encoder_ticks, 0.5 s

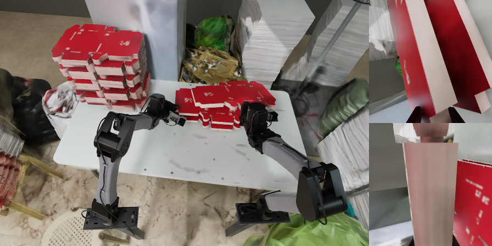R joints 13 74 42 13 20 94, 408 -271 205, 93 -13 -34, -34 0 -94, 20. L joints -23 126 77 17 17 100, 514 42 57, 63 -58 -52, -39 35 -85, 31. Camera -155 31 907, 56 -3 -83, -3 -100 1
2192,2893,2520,2195,2271,3114,20,1788,3481,2924,2239,2238,3182,31

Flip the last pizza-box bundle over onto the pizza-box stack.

2192,2890,2518,2248,2276,3117,0,1794,3483,2920,2243,2277,3202,29
